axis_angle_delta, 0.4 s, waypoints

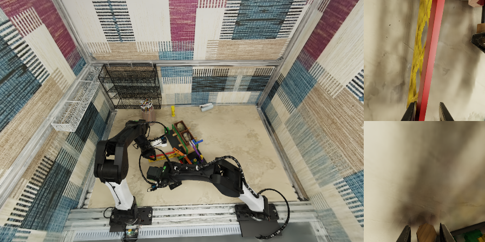R 181 96 22, 34 -11 -94, 87 42 26, 33. L 280 212 77, -23 -34 -91, -89 -30 33, 27. Camera -111 61 889, 62 -2 -78, -3 -100 0

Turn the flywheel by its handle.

right position: 0.0 0.0 0.0; rotation: 0.29 0.96 -0.01 0.1; gripper: 2.3
left position: 0.0 0.0 0.0; rotation: -0.74 -0.67 -0.03 0.1; gripper: 2.8
